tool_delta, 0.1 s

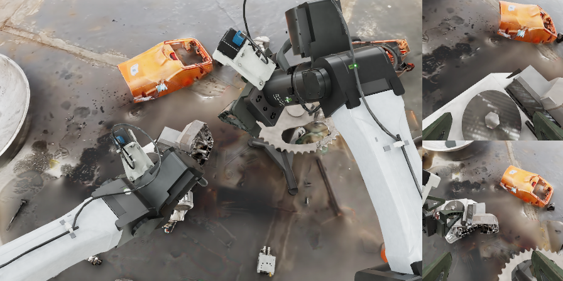R 45 508 352, -62 71 33, 47 0 88, 91. L -129 668 292, -20 67 71, 87 -21 44, 92. Camera 800, 0 88 47, 100 0 0

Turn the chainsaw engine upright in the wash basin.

R500500500500500500502 L492498510501496502501
